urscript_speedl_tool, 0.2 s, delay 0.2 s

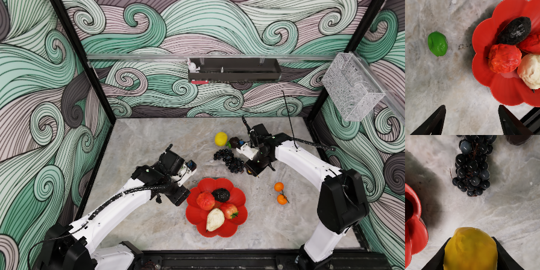R 214 770 464, -9 97 21, 74 -7 67, 50. L -88 742 353, 24 92 30, 70 5 -71, 71. Camera 883, 0 76 64, 100 0 0

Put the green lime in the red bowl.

speedl(in_tool([0.031, -0.115, -0.014, 0.14, -0.02, -0.46]), a=5) # right
rq_move(227) # right
speedl(in_tool([-0.009, -0.076, 0.017, 0.03, -0.02, -0.10]), a=5) # left
rq_move(62) # left
